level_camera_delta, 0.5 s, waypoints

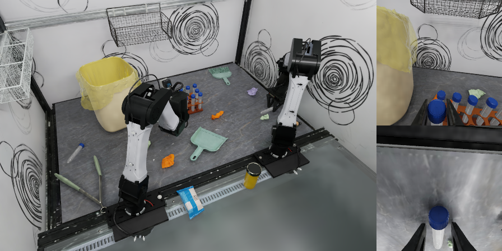R 427 773 937, -15 99 -8, 45 -1 -89, 30. L -119 627 856, -51 0 86, 86 -5 51, 20. Camera 792, 0 69 72, 100 0 0

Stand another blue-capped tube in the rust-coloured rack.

R500503501500500500473 L501551504496500501487
